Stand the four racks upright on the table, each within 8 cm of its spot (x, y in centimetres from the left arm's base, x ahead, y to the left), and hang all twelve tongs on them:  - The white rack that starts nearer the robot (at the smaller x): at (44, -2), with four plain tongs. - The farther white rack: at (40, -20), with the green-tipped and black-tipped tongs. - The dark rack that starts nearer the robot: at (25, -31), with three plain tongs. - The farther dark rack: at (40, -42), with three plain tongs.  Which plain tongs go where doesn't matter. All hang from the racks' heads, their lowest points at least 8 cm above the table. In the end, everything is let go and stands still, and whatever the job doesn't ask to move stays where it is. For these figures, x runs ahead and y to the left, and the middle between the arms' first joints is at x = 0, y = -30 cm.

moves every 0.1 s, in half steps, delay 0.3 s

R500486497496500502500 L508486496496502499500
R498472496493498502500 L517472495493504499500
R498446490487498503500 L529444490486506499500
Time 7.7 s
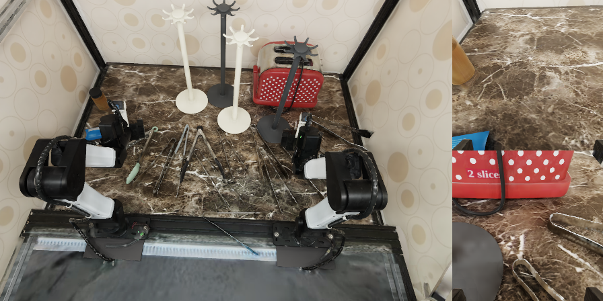C561 R575702381519546587598490484091 L411701390486544589599513509091

R494428488483496505500 L537420489484508497500
R493424474475494506500 L542412477478508498500
R493434458467494506500 L538426459468506498500
R494444441458494507500 L536438442460506499500
R491446428454494509500 L535438431457506499500
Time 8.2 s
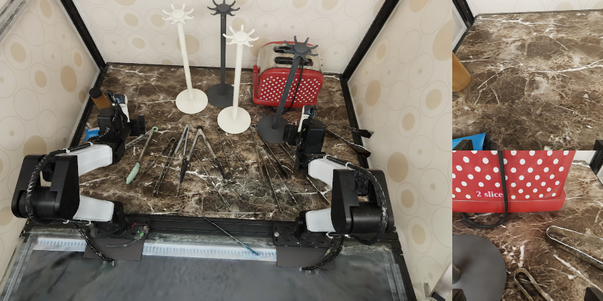C561 R574690381517547586598491485091 L416691389491547588599513504091

R490438417454494509500 L535428418456506500500
R488432406454494509500 L534422410456506500500
R487426395453494511500 L532416400456508500500
R488424388453494511500 L529418390456508500500
R486424381453494511500 L526418382456508500500
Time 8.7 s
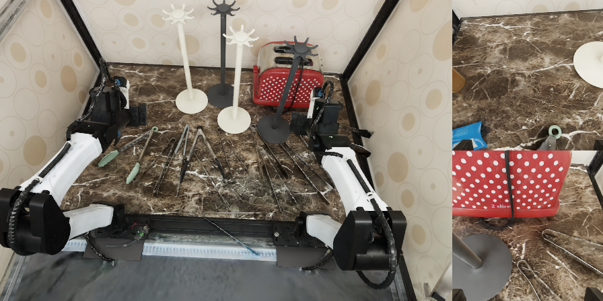C561 R573669374513559580599492490091 L425671382499560580599511494091

R485426372453494511500 L525418376456508500500
R483428368453494511500 L522422374456508500500
R484432367453494511500 L522430374453508501500
R485452378454494509500 L514448383455508502500
R486468386457496509500 L507460393459506503500
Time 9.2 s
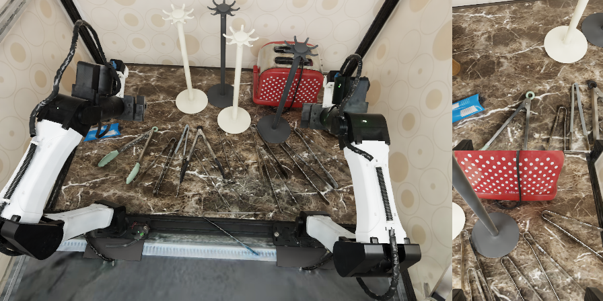C561 R572644359507572569600495495091 L434647366507573568598507483091

R489498414464496507500 L497488418469502503500
R492514443472498506500 L492506443476500504500
R494522462479498504500 L489514466483498505500
R496516476487498503500 L494508479490498502500
R497508485490500502500 L497502487
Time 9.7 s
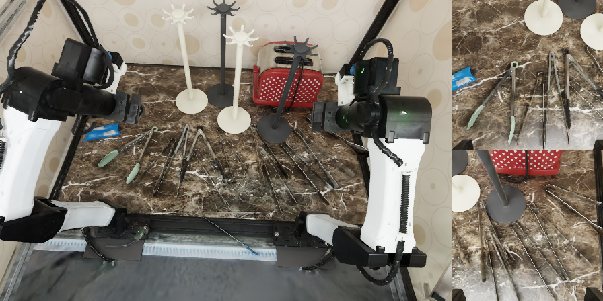C561 R570630344503582558600498498091 L438634350511583554597503476091

R497506487493500502500 L498498490
R498504490 L498496493
R497500495 L500496497
hold
hold
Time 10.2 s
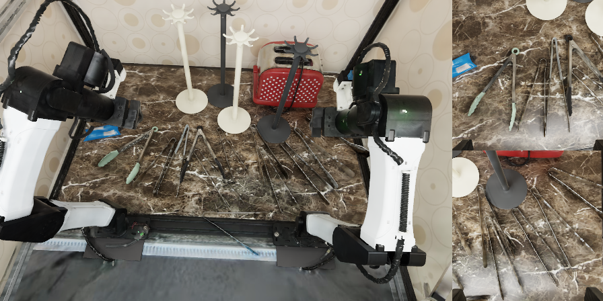C561 R570633341502586552600499498091 L437635347509586550597503477091

hold
hold
hold
L521508519508504496500
L541516535515510491500
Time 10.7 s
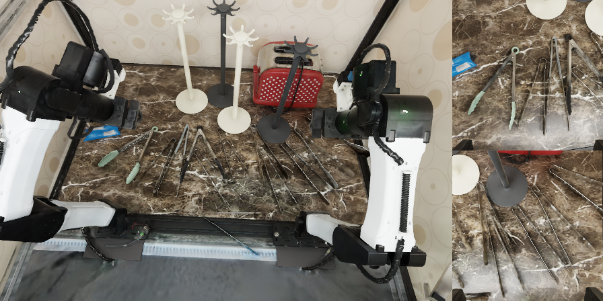C561 R570633340501586551600499498091 L437635347509586549597503477091

L558526552522512489495
L567524564527512486495
L573516572532514482500
L553502558529508483500
L556500558532510482500
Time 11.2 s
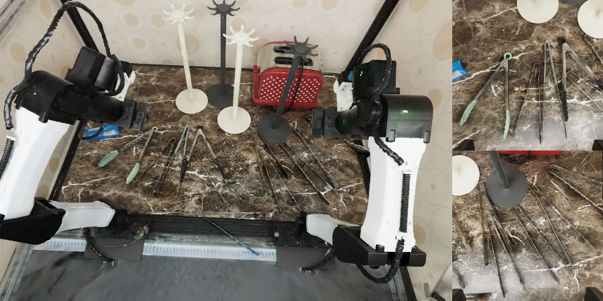C561 R570633340501586551600500498091 L443640350513585551596502472088

L563500559533512481500
L574510562535514482500
L558502552530512485500
L560500553531512484493
L564500557535512482493
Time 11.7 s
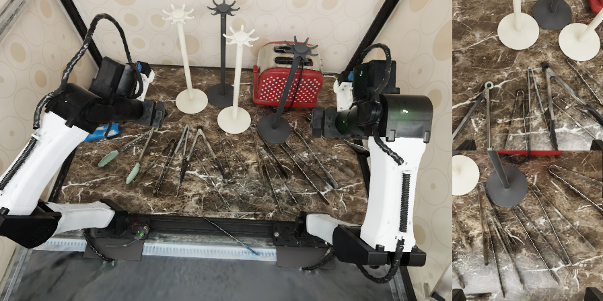C561 R570633340501586551600500498091 L454646359523576560594498466087

L574510557535516482500
L580512560538516482500
L584508562541516481500
L576504559539516480500
L577504557540516479494
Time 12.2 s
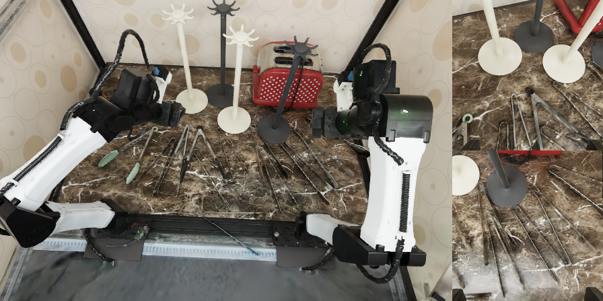C561 R570633340501586551600500498091 L463651366532567567591496460080

L577500557543516478494
L570496546539514480500
L572496545542514480500
L575494545544516477500
L561490536539514480500
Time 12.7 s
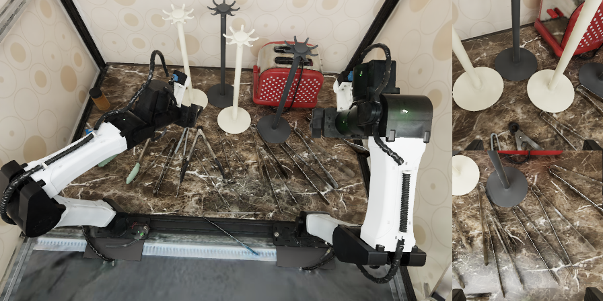C561 R570633340501586551600500498091 L478660376544551574587496450075

L560494533540514479500
L559484529543514478500
L551484523539512480500
L545488518538512482500
L537480514536512480495
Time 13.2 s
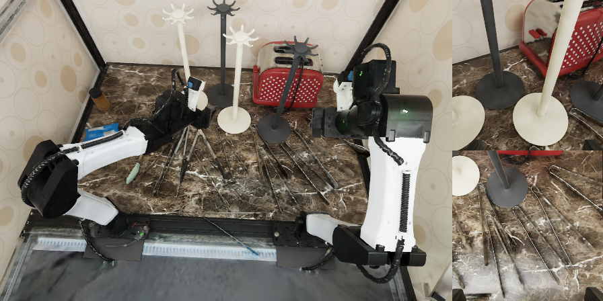C561 R570632340501586551600500498091 L490666383554534577583498444075

L536480513535510482500
L529484508530510485500
L523482503526508487500
L517482501524508489500
L516486500523508490500
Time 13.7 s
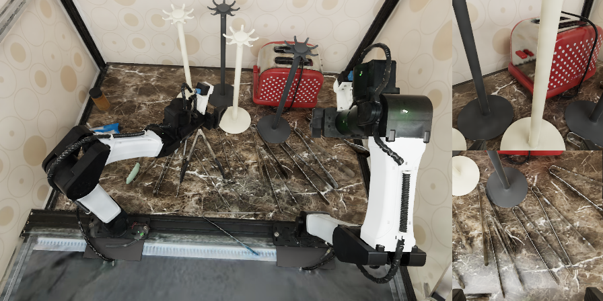C561 R570632340501586551600500498091 L498670387560520578579500439071

L516494500520508491500
L514498498519506492500
L513498497518506494500
L507494495515506494500
L502492494513504497500
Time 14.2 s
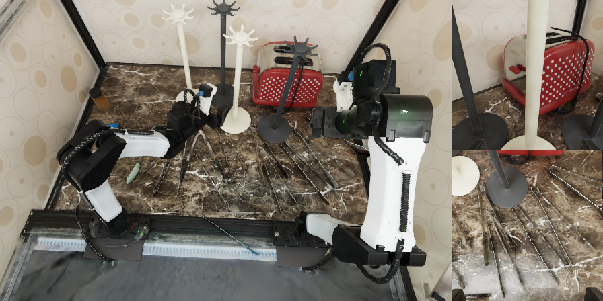C561 R570632340501586551600500498091 L502669389564507577577501436071

L499490494510502498500
L499496494508502499500
L499498494507502501500
L498500493507502501500
L499502494
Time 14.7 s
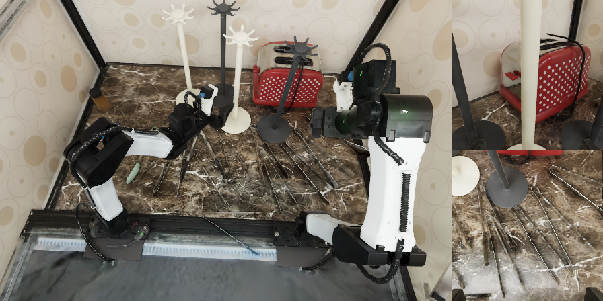C561 R570632340501586551600500498091 L504669390565503576576502435071

L500504497
hold
hold
hold
hold
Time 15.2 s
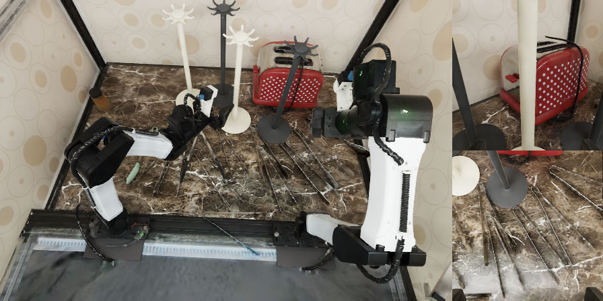C561 R570632340501586551600500498091 L503669389565500576576504435071

L514502524498500499486
L525500546498498499486
L526496547498498499493
L526486547501498498488
L523486542500500500488
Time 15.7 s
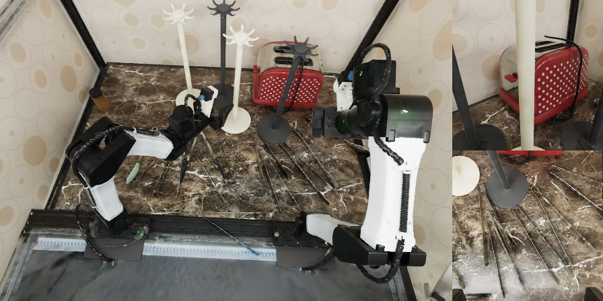C561 R570632340501586551600500498091 L505670390566500575575504434061

L525490543498500499493
L518496538
L512498536497498500491
L509496533497496500491
L508494532
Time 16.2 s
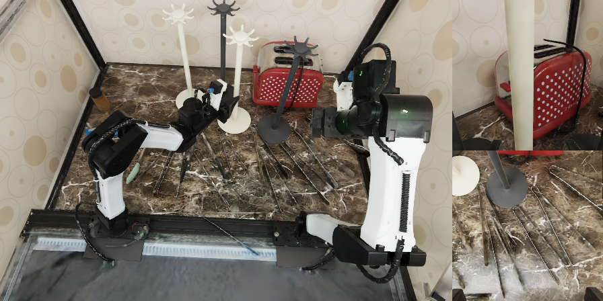C561 R570632340501586551600500498091 L511669397567499574574504433045

L506494531
L506494528
L506496528
L504496527
L500494523
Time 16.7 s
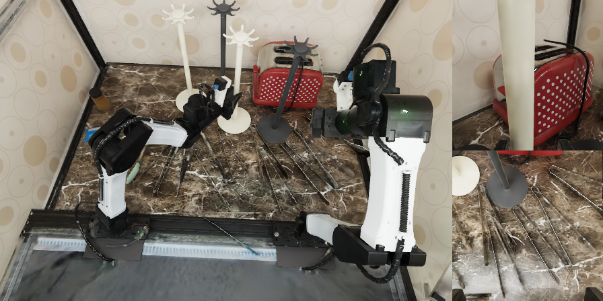C561 R570632340501586551600500498091 L514669400567499574574504433037

L498494519
L495494516
L495492516
L495492516
L495492516
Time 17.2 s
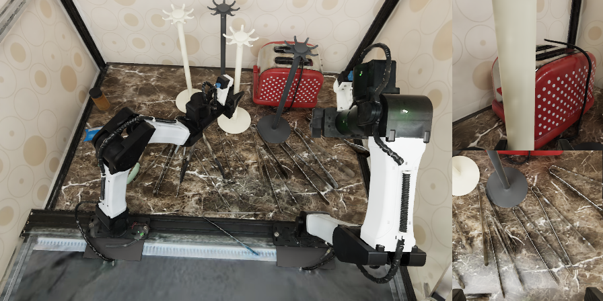C561 R570632340501586551600500498091 L516670401567500574574504433037

L495494516
L494500511
L496504505
hold
hold
hold
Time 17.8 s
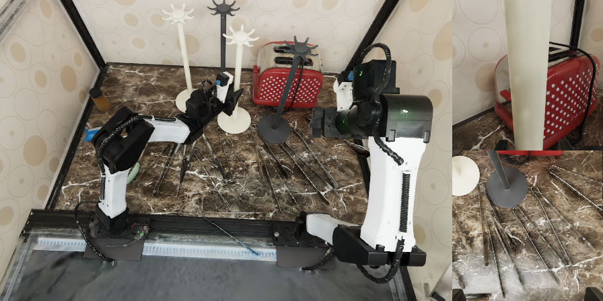C561 R570632340501586551600500498091 L515668403566499575575504434037

hold
L500500500500500500464
L500500500500500500464
L501500498500500500482
L501500498500502500482
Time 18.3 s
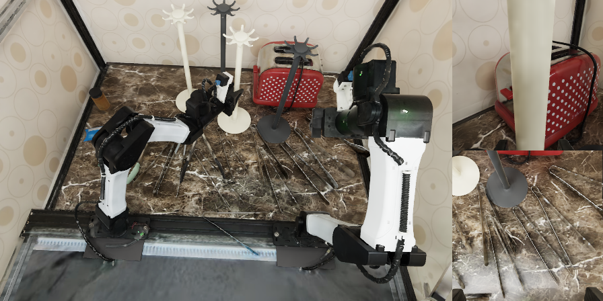C561 R570632340501586551600500498091 L515669404566500575575504434028

L501500498502502501482
L501474498507502495490
L501448498513500490490
L500424497520502485490
L498400496525502479490
L497378495525500479490
L498356493525500479490
L498356493525500479490
L493334489525502479490
L492334488528502479490
L490336487529502477490
L492340488533500472490
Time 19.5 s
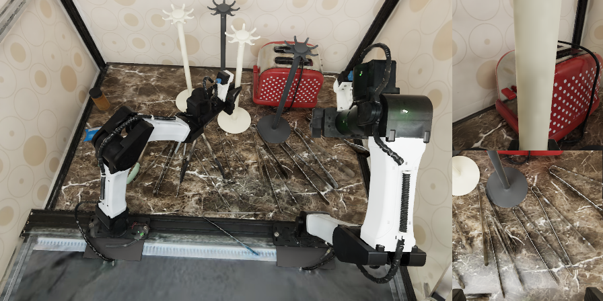C561 R570632340501586551600500498091 L516669404565502576576504435019

L492340488534500471490
L492340488534500471490
L492340488534502471490
L492344488533502472490
L490336487531500474490
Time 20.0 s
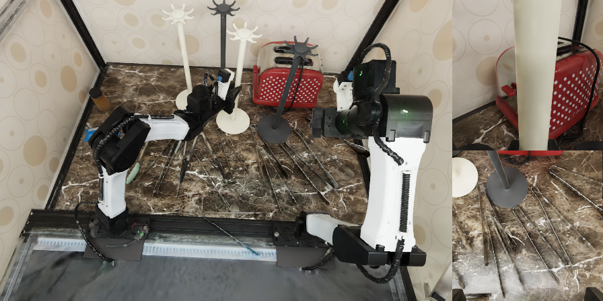C561 R570632340501586551600500498091 L515668404565506575575504434019

L473348486525496479490
L457372486517492485490
L435414489508486491490
L421450496500482497490
L416480502496480499490
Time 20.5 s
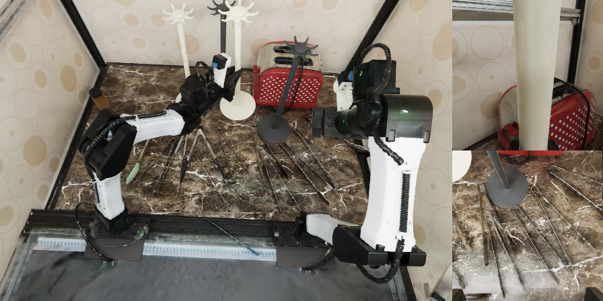C561 R570632340501586551600500498091 L514645403565489575576504435019

L411510503490478502490
L411528503486478504490
L415536503486480504490
L413534502489480504490
L409528501492480501490
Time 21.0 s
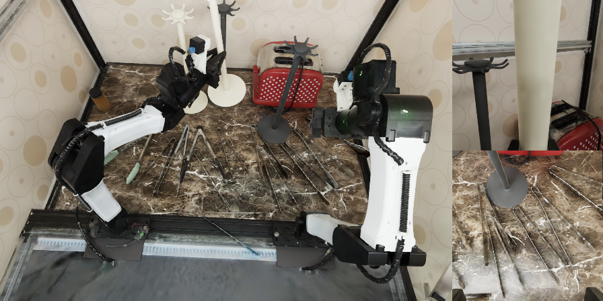C561 R570632340501586551600500498091 L499628401557483580582503443019

L412526501493480499490
L411526503494480501490
L412528504494480501490
L417532505494482501490
L416536509494482501490
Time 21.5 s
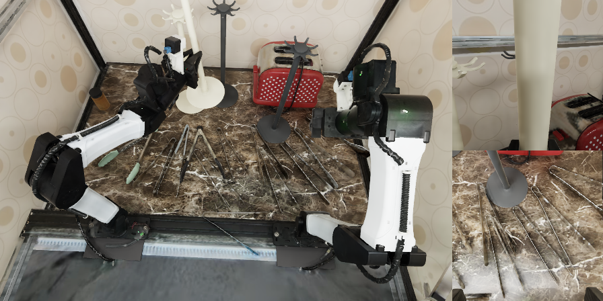C561 R570632340501586551600500498091 L483629401548487587588502452019

L415536513494482501490
L419536514496482502490
L419536517497482500490
L419534517499484502490
L424534518499484502490
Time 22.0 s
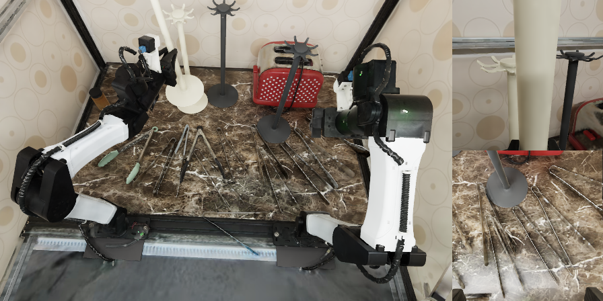C561 R570632340501586551600500498091 L463628402534487593594502466019

L424532518502484501490
L424528518504484501490
L428526516504486501490
L424526518507486501490
L424530521507484501490
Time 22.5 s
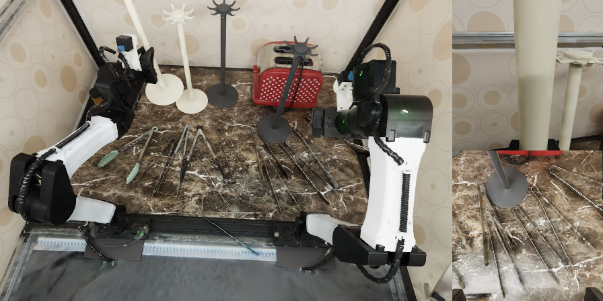C561 R570632340501586551600500498091 L445631406520489597598502480019

L428536522506486502490
L433554526503486503490
L435572530502486504490
L443582529499486504490
L456590526497488503490
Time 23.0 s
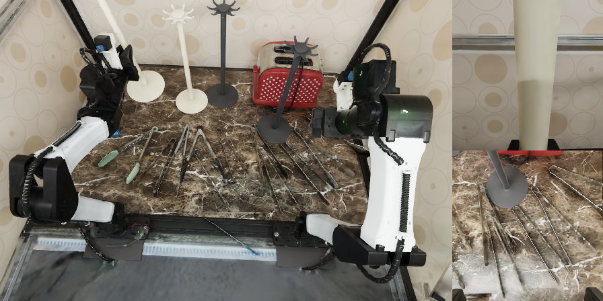C561 R570632340501586551600500498091 L427631409507486599600502493019

L468588518500492503490
L482586513503494503490
L488586508
L493578505
L496568502
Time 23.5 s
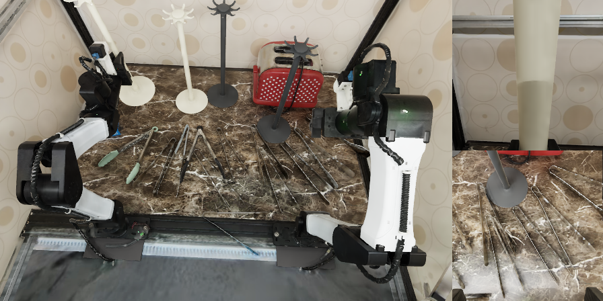C561 R570632340501586551600500498091 L417643413499489599600503501019

L496556499506498502490
L496548499507498501490
L497556497499498502490
L497564497492498501490
L497572497487498500490
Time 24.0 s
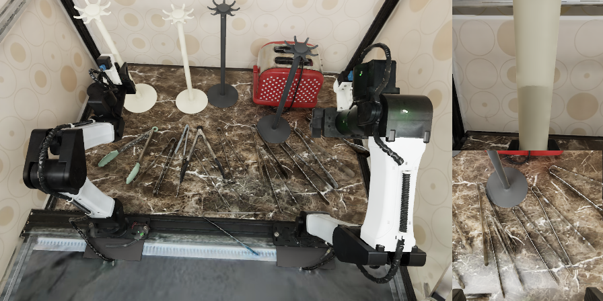C561 R570632340501586551600500498091 L417654414499489599600503501019

L497566497489498501490
L497572497486500502490
L497572497484500500490
L497574497484500500490
L496576499482498501490
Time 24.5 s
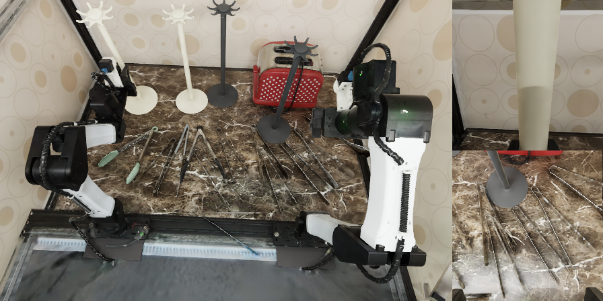C561 R570632340501586551600500498091 L417657415499490599600503501019

L496582499482498501490
L494584498479498501490
L495582496482498501490
L495576496483498502490
L495568496486498502490
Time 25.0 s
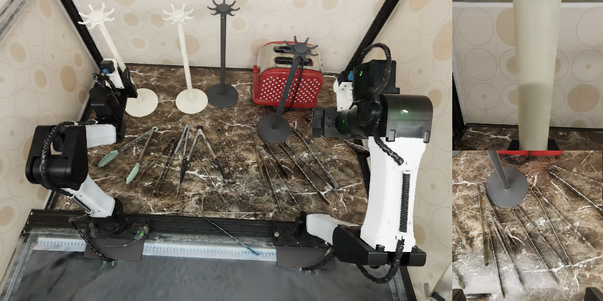C561 R570632340501586551600500498091 L417659415499493600600503501019

L495564496486498502490
L495560496487498500490
L497560495487498500490
L498552496489500501490
L497530497
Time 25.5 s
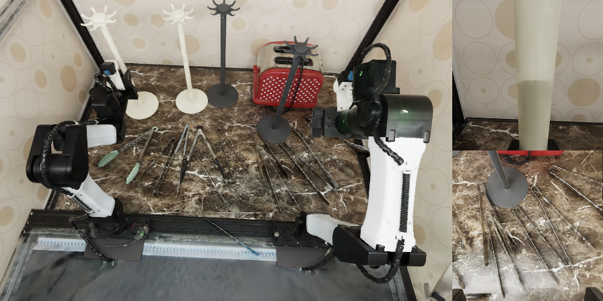C561 R570632340501586551600500498091 L417662415499496600600503501019

hold
hold
hold
hold
hold
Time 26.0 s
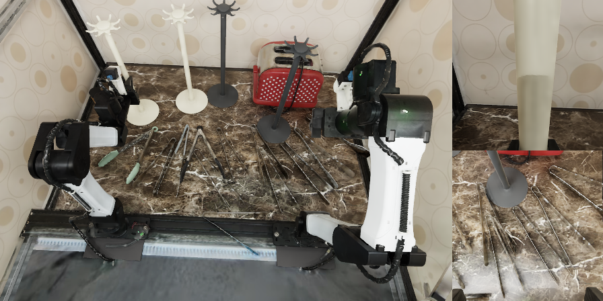C561 R570632340501586551600500498091 L416669414499501600600504501019

L500502500500500500528
L500502500500500500528
L500504500500500500523
L500530500487500500500
L502542501483500499500
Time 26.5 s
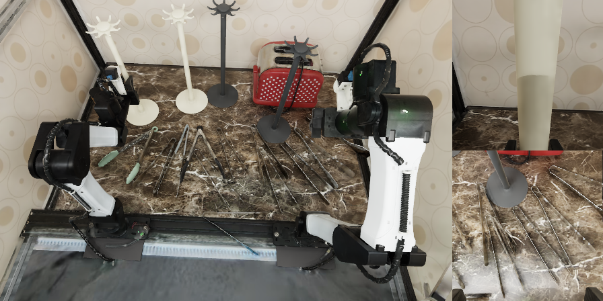C561 R570632340501586551600500498091 L416668414499500600600504501023

L500544503480500499500
L500544474482500501500
L501540447483500499500
L506532425483500499500
L511516422486502499500
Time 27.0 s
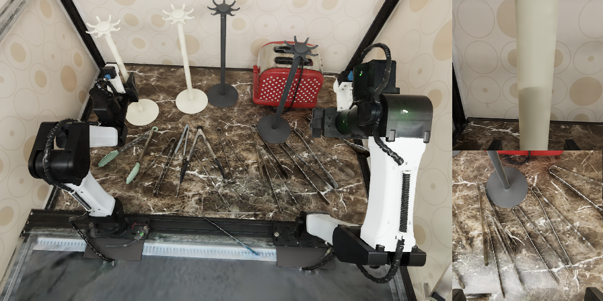C561 R570632340501586551600500498091 L416665414499494600600504502046

L525524446473502499500
L538546466456504498500
L552568480440504498496
L555580483434504499500
L555580480432502499500
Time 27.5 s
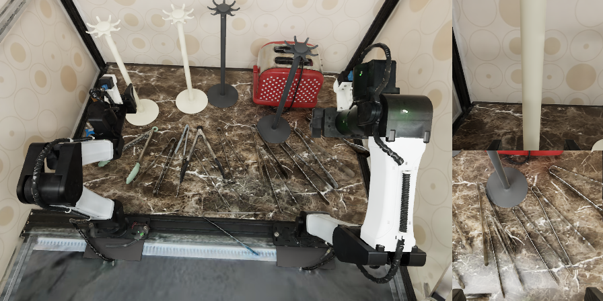C561 R570632340501586551600500498091 L417666402499501600600504501046

L554584471430500498500
L554580464429500499500
L554576456430500500500
L553574450432498502494
L552578445431498503494
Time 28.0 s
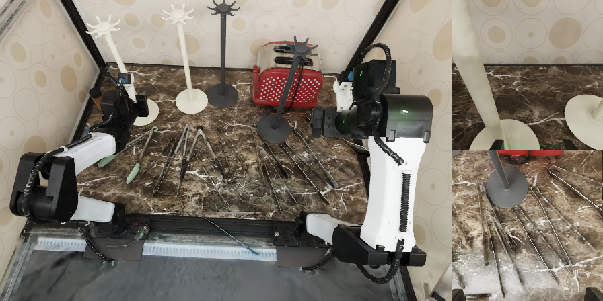C561 R570632340501586551600500498091 L430674399504533594600503494043

L553582440428498506495
L550582435428498506500
L548576431428496506500
L548570428430496508500
L547566425430496510500
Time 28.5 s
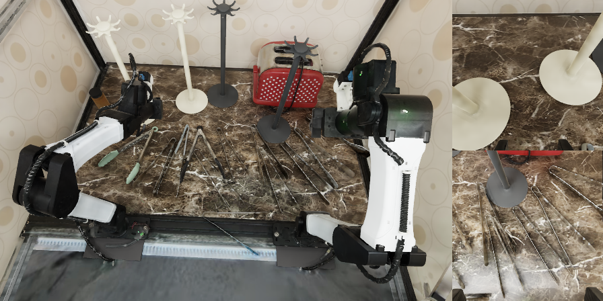C561 R570632340501586551600500498091 L442680395508560580599501490036

L547564420430496510500
L545562415430496510495
L539558416433496510495
L526546426444496509500
L518540430450496508500
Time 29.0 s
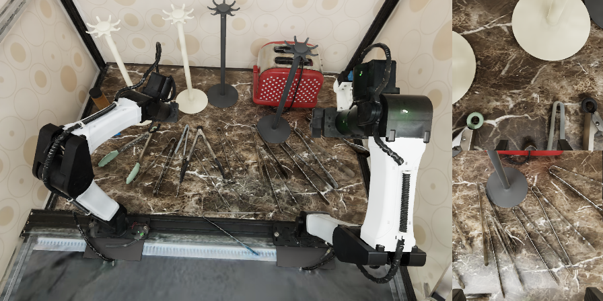C561 R570632340501586551600500498091 L454688388507584554599500488036

L513536436454496509500
L514532442458498510500
L514530444461498510500
L506526448467498509500
L505522453470498509500
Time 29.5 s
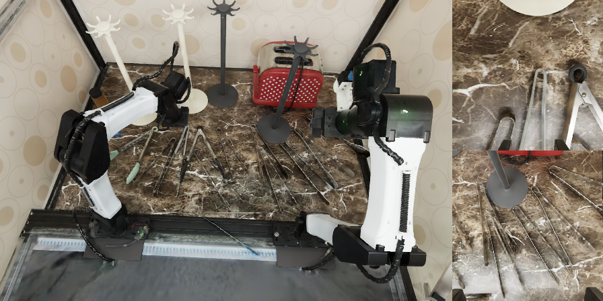C561 R570632340501586551600500498091 L462694380505595529599499488031

L502522456470498509500
L504522457470498509500
L505522455470500509500
L502520456472500509500
L498516458478500508500
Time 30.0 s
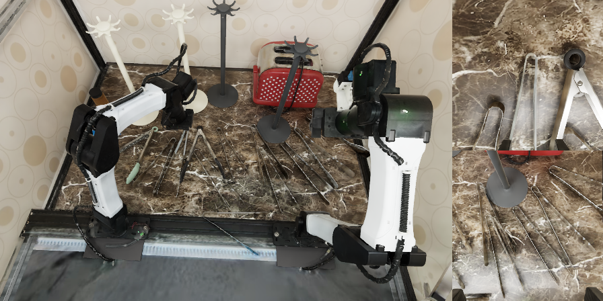C561 R570632340501586551600500498091 L465697377503598517599499488031

L494512462481498508500
L495510465484498507500
L494510467485498509500
L494510467485498509500
L493508471487500507500
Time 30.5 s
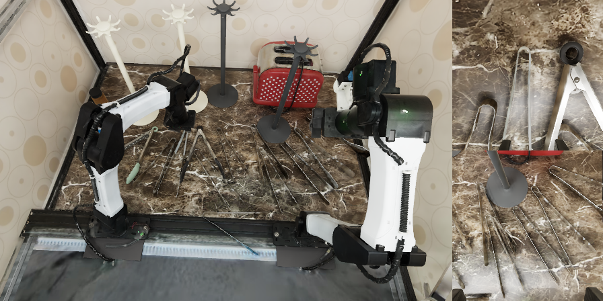C561 R570632340501586551600500498091 L467699376503599511599498488031

L494506479489500507500
L494502488493498505500
L497500495
hold
hold
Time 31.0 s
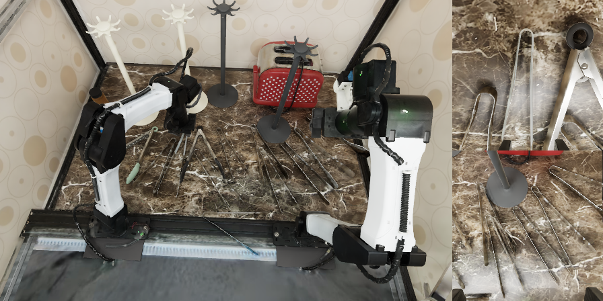C561 R570632340501586551600500498091 L466700372500600505599500489031

hold
hold
L505516504503502500491
L511530506504504498491
L508544506504502498490
L502556504501502498494
